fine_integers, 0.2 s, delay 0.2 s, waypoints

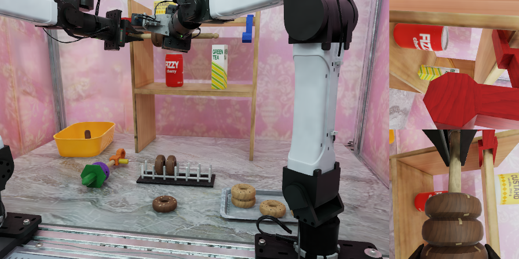R 388 19 380, 89 42 -19, 24 -7 97, 55. L 427 124 379, 76 -63 -16, 15 -6 99, 13. Camera -508 -185 358, 96 15 -25, 16 -99 0
38814,1945,37968,12387,16327,15013,5511,42671,12414,37929,15806,7950,6091,1325

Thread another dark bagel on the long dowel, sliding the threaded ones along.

39448,4154,37934,12545,16137,15360,4300,42655,12403,37897,15880,7994,6058,0
